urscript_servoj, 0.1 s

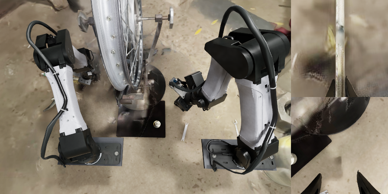R joints 26 132 30 36 -9 -20, 259 -89 106, 29 33 -90, 75 -67 -1, 57. L joints 16 162 85 1 -23 -62, 412 440 22, 13 45 -88, 98 -17 6, 14. Camera -14 27 857, 36 7 -93, 2 -100 -6
servoj([0.4597, 2.3093, 0.5241, 0.6326, -0.1604, -0.3473]) # right
rq_move(97) # right
servoj([0.2826, 2.8233, 1.4906, 0.0251, -0.3991, -1.0770]) # left
rq_move(216) # left

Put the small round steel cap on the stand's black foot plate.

rq_move(94) # right
servoj([0.2816, 2.8228, 1.4966, 0.0246, -0.4089, -1.0862]) # left
rq_move(255) # left
